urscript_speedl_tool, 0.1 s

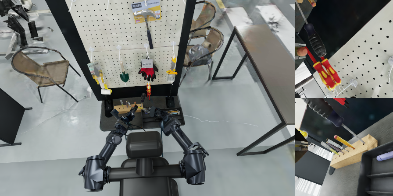R -52 1235 698, -76 43 49, -27 47 -84, 4. L -127 1192 692, 45 9 89, 57 -79 -21, 15. Camera 1448, -2 84 55, 100 3 0

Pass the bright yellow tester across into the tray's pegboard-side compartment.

speedl(in_tool([0.000, 0.000, 0.000, 0.00, 0.00, 0.00]), a=5) # right
rq_move(255) # right
speedl(in_tool([0.004, 0.002, -0.002, 0.00, 0.00, 0.00]), a=5) # left
rq_move(187) # left
